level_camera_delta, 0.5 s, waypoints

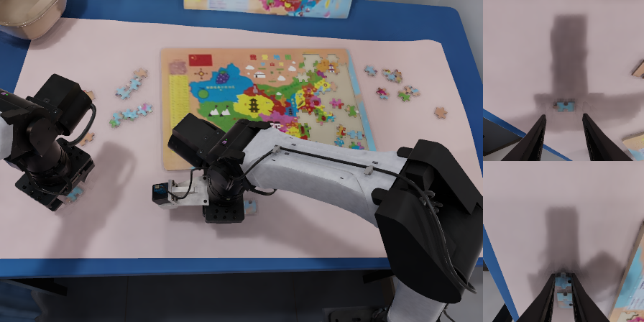R 37 685 214, -7 100 -2, -6 2 100, 25. L -225 670 232, 1 100 -1, 51 1 86, 53. Camera 700, 11 90 41, 99 -12 0

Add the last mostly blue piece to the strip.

R513500504503501493495 L496512501500498500499
